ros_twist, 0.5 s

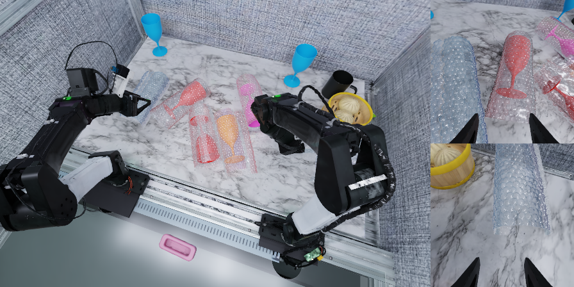R 274 -261 103, 23 -67 -70, -94 -34 1, 50. L 254 300 144, 72 -38 -58, -29 -93 24, 54. Camera -91 -80 710, 41 13 -90, 30 -95 0

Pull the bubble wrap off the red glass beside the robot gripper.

right_twist: {linear: {x: 0.000, y: 0.000, z: 0.000}, angular: {x: 0.00, y: 0.00, z: 0.00}}
right_gripper: {position: 0.050}
left_twist: {linear: {x: -0.044, y: -0.036, z: -0.034}, angular: {x: -0.07, y: 0.06, z: -0.12}}
left_gripper: {position: 0.053}
